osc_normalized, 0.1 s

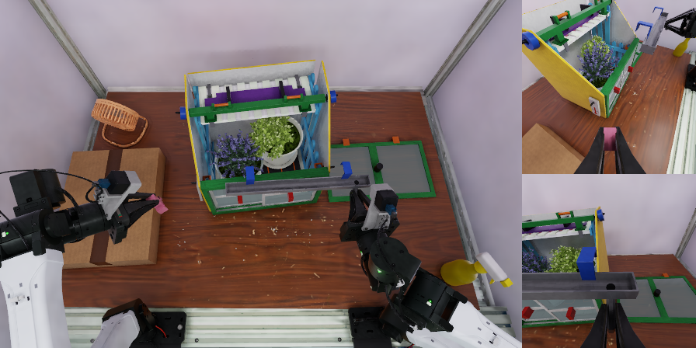R 245 -192 255, 98 9 -20, 8 -99 -8, 10. L 231 232 286, 46 -75 -47, -85 -52 -1, 12. Camera 9 11 875, 42 0 -91, -2 -100 -1

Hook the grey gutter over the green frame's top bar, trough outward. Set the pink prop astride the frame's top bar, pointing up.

[-0.001, 0.048, -0.029, -0.010, 0.007, 0.014, 1.00, 0.000, 0.000, 0.000, 0.000, 0.000, 0.000, 1.00]
